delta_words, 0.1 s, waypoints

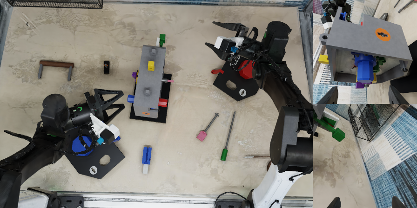R 180 805 477, -84 18 51, 29 -65 70, 63. L -102 837 274, 90 15 41, -2 95 -31, 59. Camera 1002, 1 95 30, 100 -1 0

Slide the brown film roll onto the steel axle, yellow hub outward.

R right 20 up 4 near 4 tipnear 12 cw 9 tipleft 4 open 2 L right 1 down 1 tipaway 0 open 1
